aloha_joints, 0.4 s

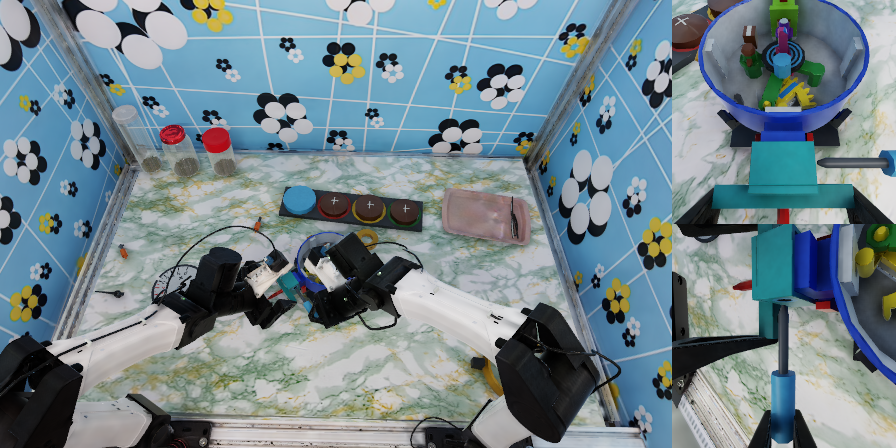R joints 45 92 61 -32 -24 20, 219 9 102, 1 59 -81, 51 -70 -50, 13. L joints -29 76 32 3 18 16, 279 88 89, 46 -62 -63, -81 -59 -1, 79. Camera -93 -31 884, 56 1 -83, 2 -100 1
[-0.511, 1.324, 0.555, 0.055, 0.316, 0.285, 0.86, 0.789, 1.600, 1.064, -0.553, -0.419, 0.348, 0.14]

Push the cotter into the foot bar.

[-0.511, 1.324, 0.555, 0.055, 0.315, 0.285, 0.42, 0.785, 1.618, 1.088, -0.567, -0.421, 0.344, 0.00]
